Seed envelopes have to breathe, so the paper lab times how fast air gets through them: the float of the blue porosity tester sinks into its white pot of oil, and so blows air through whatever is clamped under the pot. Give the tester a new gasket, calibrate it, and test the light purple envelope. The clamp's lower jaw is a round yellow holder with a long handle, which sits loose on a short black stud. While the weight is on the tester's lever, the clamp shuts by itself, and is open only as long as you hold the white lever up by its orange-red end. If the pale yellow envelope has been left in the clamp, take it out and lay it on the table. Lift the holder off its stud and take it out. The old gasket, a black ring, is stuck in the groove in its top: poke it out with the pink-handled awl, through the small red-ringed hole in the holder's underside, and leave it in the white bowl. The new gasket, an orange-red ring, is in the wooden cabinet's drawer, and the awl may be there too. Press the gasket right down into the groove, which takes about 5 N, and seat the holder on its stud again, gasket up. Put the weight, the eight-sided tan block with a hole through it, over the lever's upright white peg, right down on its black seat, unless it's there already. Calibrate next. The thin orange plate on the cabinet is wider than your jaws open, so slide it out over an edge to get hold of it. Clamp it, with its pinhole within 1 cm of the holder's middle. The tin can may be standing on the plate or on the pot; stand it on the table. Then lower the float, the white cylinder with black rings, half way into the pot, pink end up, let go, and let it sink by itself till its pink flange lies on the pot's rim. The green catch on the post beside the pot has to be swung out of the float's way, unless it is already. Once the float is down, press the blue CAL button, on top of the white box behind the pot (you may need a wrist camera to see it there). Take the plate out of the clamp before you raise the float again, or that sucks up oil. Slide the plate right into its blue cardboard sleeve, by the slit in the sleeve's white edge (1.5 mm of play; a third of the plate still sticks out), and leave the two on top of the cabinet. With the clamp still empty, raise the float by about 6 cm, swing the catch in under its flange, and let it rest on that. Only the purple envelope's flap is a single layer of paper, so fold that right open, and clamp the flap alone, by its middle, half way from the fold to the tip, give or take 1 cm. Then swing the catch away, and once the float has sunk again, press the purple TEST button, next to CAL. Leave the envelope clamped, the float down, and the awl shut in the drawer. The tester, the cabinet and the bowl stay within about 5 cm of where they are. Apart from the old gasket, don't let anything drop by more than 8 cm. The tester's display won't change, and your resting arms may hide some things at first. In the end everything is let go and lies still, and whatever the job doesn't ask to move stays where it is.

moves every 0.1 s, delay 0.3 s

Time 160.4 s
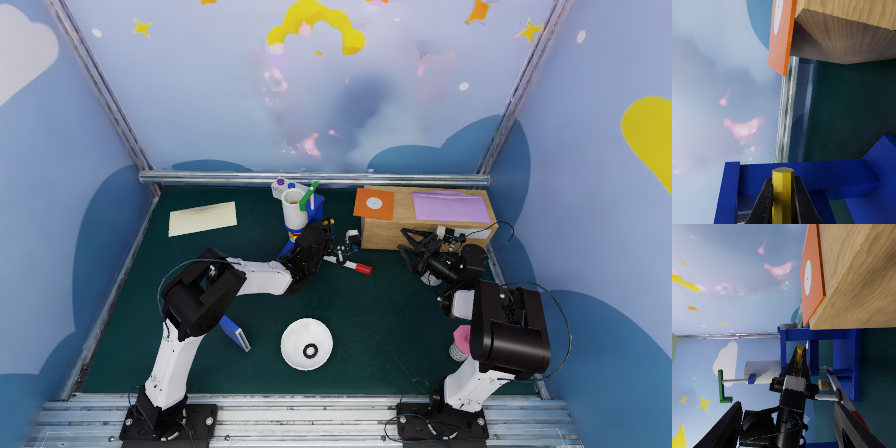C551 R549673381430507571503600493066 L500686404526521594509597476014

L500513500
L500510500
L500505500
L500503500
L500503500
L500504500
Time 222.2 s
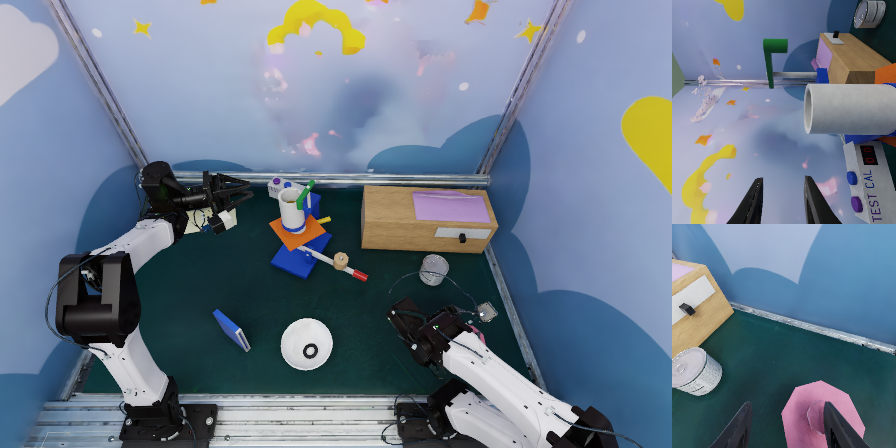C551 R584682326575546547545517412052 L453643394597501524499600498030

R521478485490498476500
R521478485490498475500
R521478485490498475500
R520478485490498475500
R519478486490498477500
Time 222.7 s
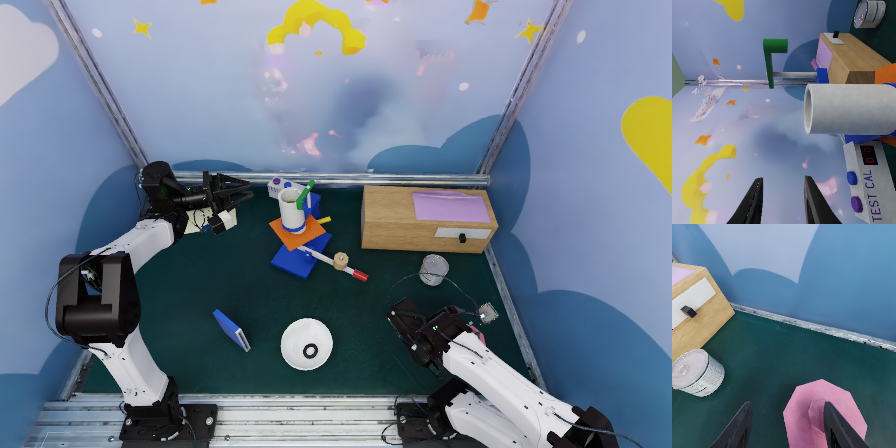C551 R584682326575546548544519412052 L453643394597501524499600498030

R517480488491498479500
R514482490493499482500
R512485491494499485500
R509488492495499488500
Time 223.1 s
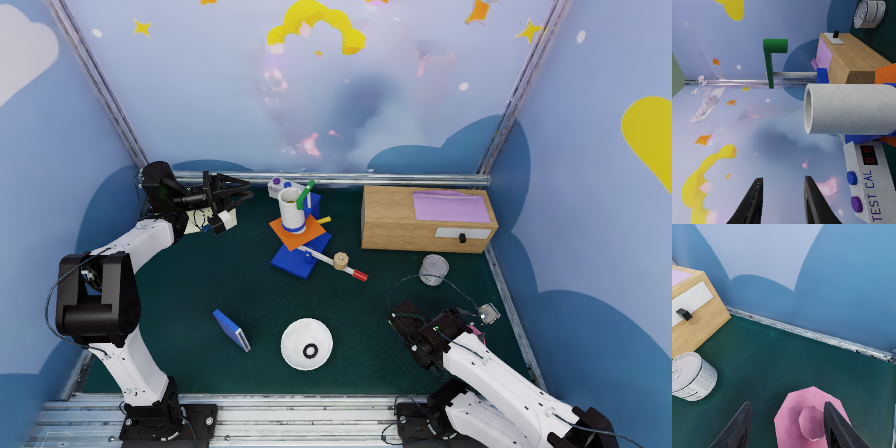C551 R586680325578542547546513412052 L453643394597501524499600498030

R507492494496499492500
R505495495497500495500
R503498496498500498500
R502500497
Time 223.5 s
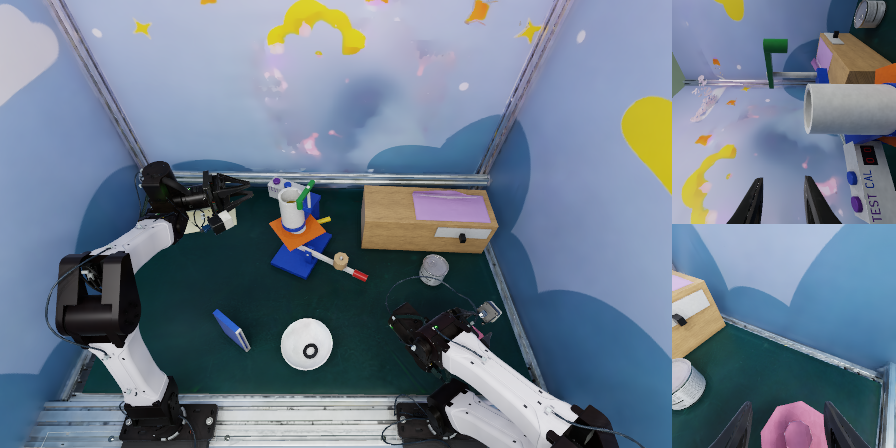C551 R588677324582535546548505412052 L453643394597501524499600498030

hold
hold
hold
hold
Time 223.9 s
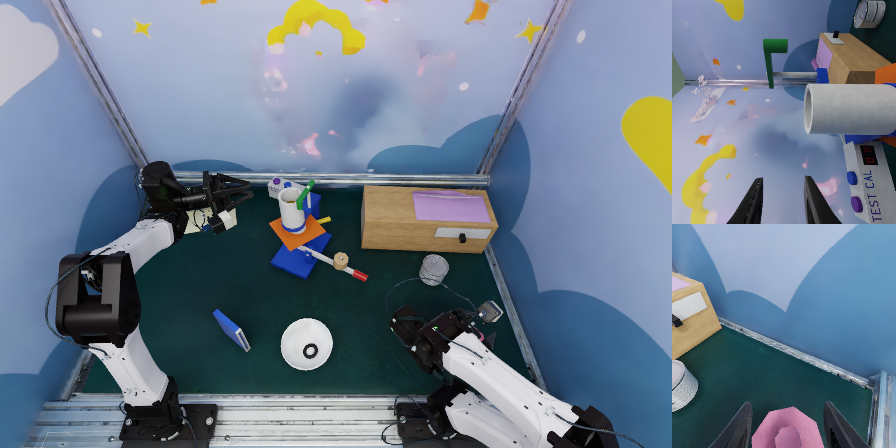C551 R589676323583533546548501412052 L453643394597501524499600498030

R496514503503501504500
R493524505506501506500
R493526506507501507500
R493525505506500507491
R494522503504500507491
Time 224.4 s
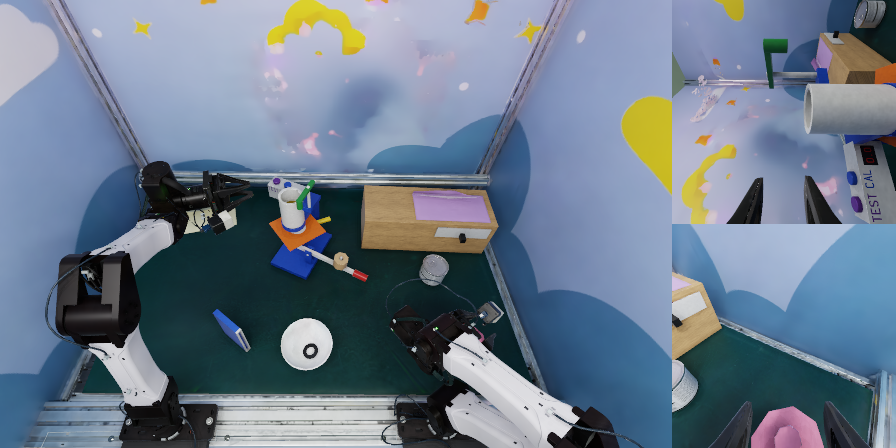C551 R590676323583533546548501412052 L453643394597501524499600498030

R494521501502500505494
R495519501501500504500
R496517500500501504500
R497513500501501505500
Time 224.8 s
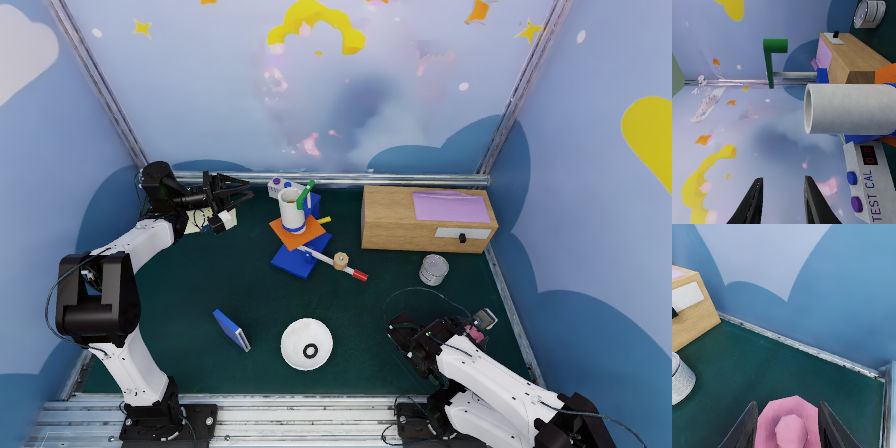C551 R589684323582533547548504412043 L453643394597501524499600498030

R498512500500501504500
R499512498498501503500
R500507498498501501500
R501502498498501499500
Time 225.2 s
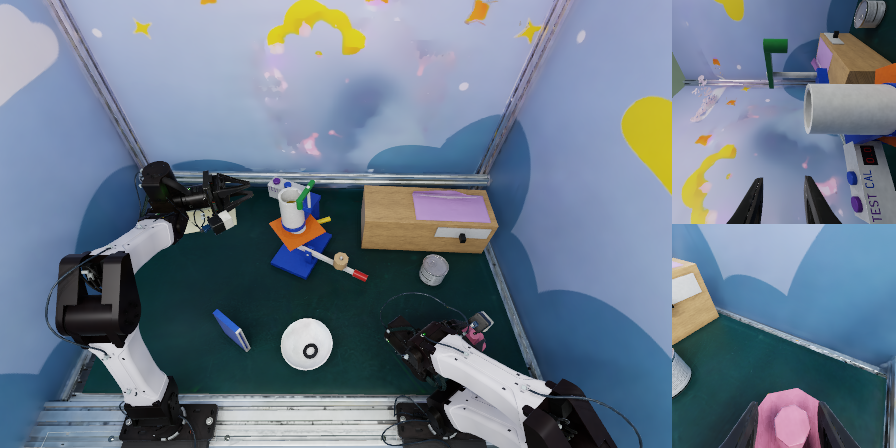C551 R589687323582533547548503412043 L453643394597501524499600498030

hold
hold
hold
hold
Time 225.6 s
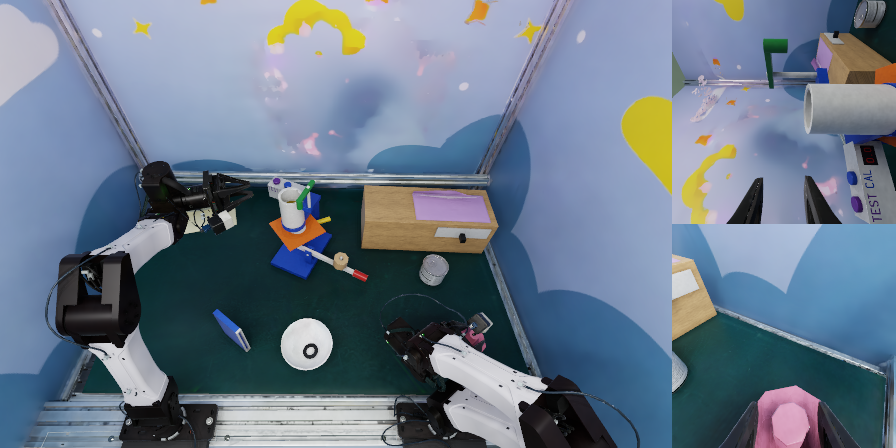C551 R589689322583533546548501412043 L453643394597501524499600498030

R500500500500500501460
R500500500500500501460
R499500500500500501478
R499501501499500501477
